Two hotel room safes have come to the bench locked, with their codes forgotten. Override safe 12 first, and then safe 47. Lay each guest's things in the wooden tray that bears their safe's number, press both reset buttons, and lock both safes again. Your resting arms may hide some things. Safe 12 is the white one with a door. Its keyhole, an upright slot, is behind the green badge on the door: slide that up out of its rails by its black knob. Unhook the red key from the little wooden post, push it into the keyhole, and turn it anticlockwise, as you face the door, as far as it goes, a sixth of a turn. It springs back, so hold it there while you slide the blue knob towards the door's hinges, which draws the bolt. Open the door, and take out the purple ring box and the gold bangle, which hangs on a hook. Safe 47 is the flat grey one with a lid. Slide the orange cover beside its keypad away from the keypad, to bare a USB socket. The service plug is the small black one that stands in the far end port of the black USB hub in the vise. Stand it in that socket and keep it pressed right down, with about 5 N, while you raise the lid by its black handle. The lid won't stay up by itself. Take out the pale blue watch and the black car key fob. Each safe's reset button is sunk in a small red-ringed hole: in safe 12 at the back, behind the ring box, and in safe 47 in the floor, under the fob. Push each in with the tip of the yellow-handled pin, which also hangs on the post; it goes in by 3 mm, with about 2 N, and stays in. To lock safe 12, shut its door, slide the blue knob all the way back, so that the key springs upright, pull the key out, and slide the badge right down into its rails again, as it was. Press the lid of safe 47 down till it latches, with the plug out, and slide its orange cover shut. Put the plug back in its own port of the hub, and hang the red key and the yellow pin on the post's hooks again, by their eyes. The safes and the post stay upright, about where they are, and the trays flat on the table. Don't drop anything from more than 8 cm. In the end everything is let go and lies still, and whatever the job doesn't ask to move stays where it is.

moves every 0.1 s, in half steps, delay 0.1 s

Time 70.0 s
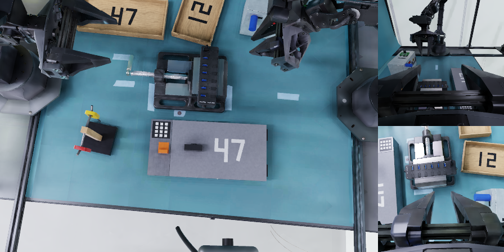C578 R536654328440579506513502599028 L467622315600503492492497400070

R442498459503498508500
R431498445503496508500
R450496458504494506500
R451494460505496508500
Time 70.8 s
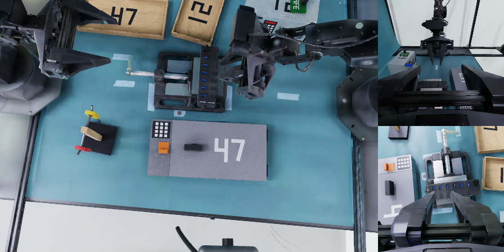C578 R518656313436577507515504599028 L467622315600503492492497400070

R442492455503496508500
R433492441503496510500
R450490454503494510500
R450490454505494510500
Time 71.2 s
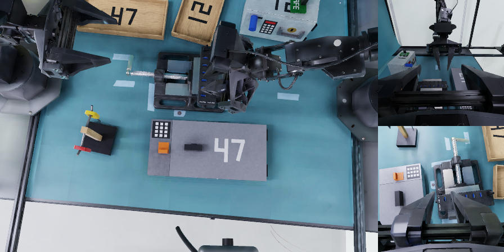C578 R509656307435576507515504599028 L467622315600503492492497400070

R442490451503496510500
R433490441503494510500
R450486452503492508500
R450486452503494508500
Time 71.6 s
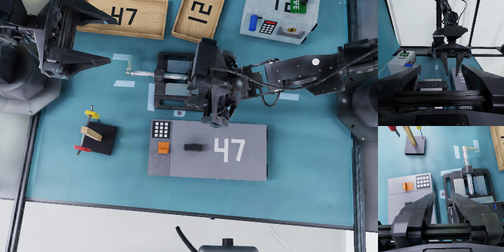C578 R500657300433574507515504599028 L467622315600503492492497400070

R444488450503498510500
R435488439503496510500
R454486450503494508500
R452484452503494510500
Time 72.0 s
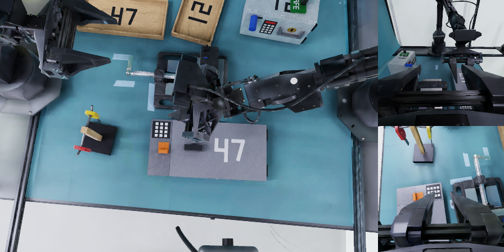C578 R491659292431572507515505599028 L467622315600503492492497400070

R444482450503496510500
R435484441503496510500
R454480448501496510500
R452480452501496510500
